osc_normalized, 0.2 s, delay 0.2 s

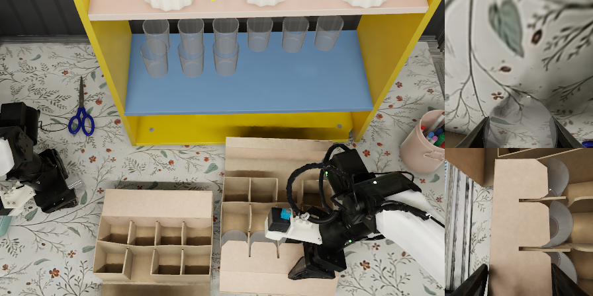R 182 -139 82, -21 58 -79, 96 -4 -29, 66. L 343 315 21, 9 -17 -98, 88 48 -1, 64. Camera 2 -8 869, 46 0 -89, -1 -100 0

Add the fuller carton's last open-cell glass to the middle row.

[0.000, 0.000, 0.000, 0.000, 0.000, 0.000, -0.25, -0.003, 0.000, -0.006, -0.001, 0.004, 0.000, -0.21]
